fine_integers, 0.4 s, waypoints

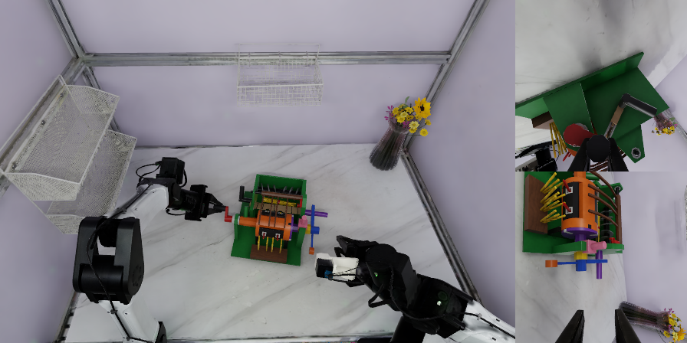R 207 -154 200, 80 34 -48, 55 -11 83, 26. L 382 166 110, 23 -68 -70, 88 -16 45, 16. Camera -116 60 878, 64 -2 -77, -2 -100 0
20732,-15444,20034,16278,17609,12883,2580,38157,16620,11043,19304,13580,-2773,1615

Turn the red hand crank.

20730,-15446,20024,16265,17629,12855,2588,38516,16620,10265,19450,13773,-2601,0
